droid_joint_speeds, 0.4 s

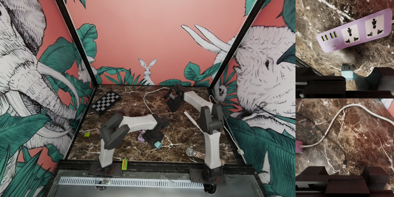R joints 19 127 104 -48 -16 -39, 446 -131 49, 21 37 -91, 87 -49 0, 38. L joints -55 110 76 -59 1 -102, 160 -2 35, -4 4 -100, 74 -67 -6, 64. Camera -134 48 852, 65 4 -76, 7 -100 1

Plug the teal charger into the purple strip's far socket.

[0.00, 0.00, 0.00, 0.00, 0.00, 0.00, 0.50, 0.21, 0.22, 0.44, -0.26, 0.44, 1.53, 0.13]
